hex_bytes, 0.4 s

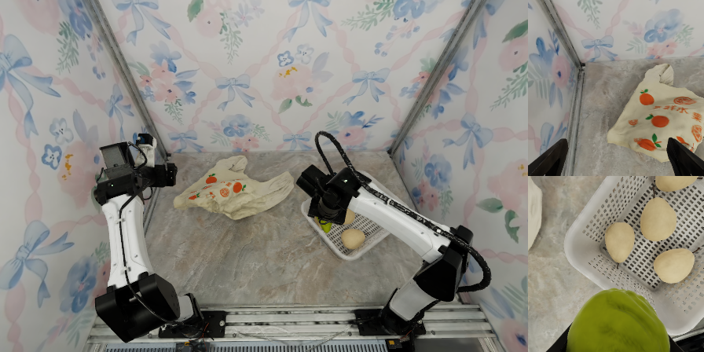R 190 663 387, 11 94 31, 95 -1 -32, 55. L -332 557 489, 1 60 80, 100 2 -3, 91. Camera 865, -1 77 64, 100 1 0

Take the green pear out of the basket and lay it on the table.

553549A9F8D580258877B800800800800800800000
